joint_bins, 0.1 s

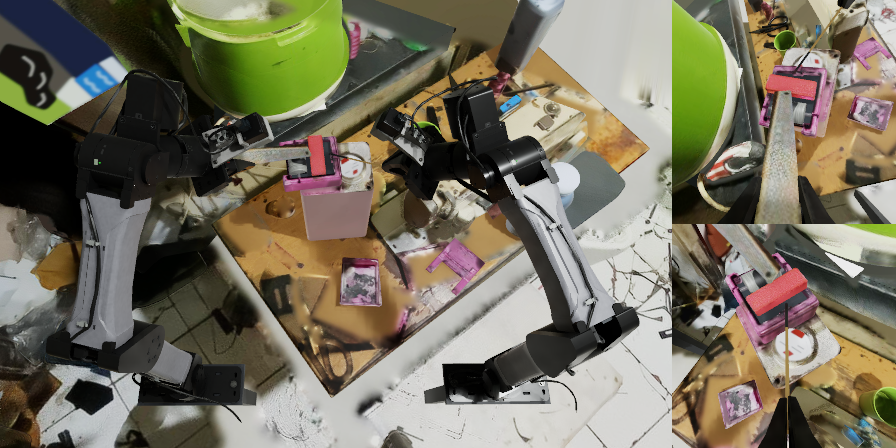R joints 24 93 107 -66 -28 -31, 327 -74 321, 30 67 -68, 91 -42 0, 2. L joints -13 92 125 -86 27 53, 316 161 372, 41 -55 -73, -91 -33 -26, 27. Camera -68 18 1051, 37 0 -93, 0 -100 0

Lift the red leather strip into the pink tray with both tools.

128 128 128 128 128 128 0 128 128 128 128 127 128 1
